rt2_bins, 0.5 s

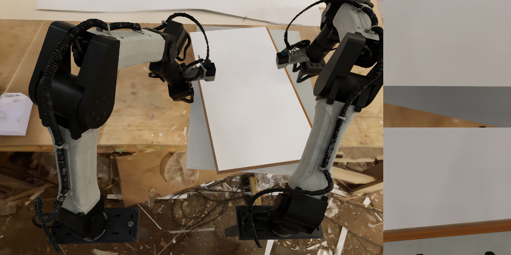R 466 -386 35, 1 10 -99, 100 5 1, 44. L 384 -7 36, 6 -41 -91, -99 -14 0, 45. Camera -41 4 618, 46 -3 -89, -2 -100 2

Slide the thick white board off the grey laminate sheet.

0 128 128 128 128 127 129 135 127 129 129 129 129 128 135
